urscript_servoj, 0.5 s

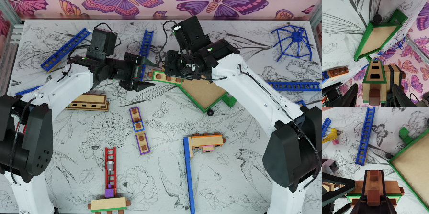R joints 30 116 101 -44 -5 35, 436 -31 157, 39 34 -85, 2 -93 -36, 31. L joints -19 117 83 -17 46 -94, 431 27 130, 17 -82 -54, 78 -22 59, 54. Camera 3 2 866, 40 0 -92, 0 -100 0
servoj([0.5262, 2.0238, 1.7669, -0.7707, -0.0866, 0.6079]) # right
rq_move(169) # right
servoj([-0.3264, 2.0428, 1.4473, -0.2947, 0.8104, -1.6367]) # left
rq_move(106) # left

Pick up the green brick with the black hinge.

servoj([0.5266, 2.0175, 1.7656, -0.7701, -0.0800, 0.6071]) # right
rq_move(255) # right
servoj([-0.3394, 2.0591, 1.4453, -0.2517, 0.7967, -1.6682]) # left
rq_move(102) # left
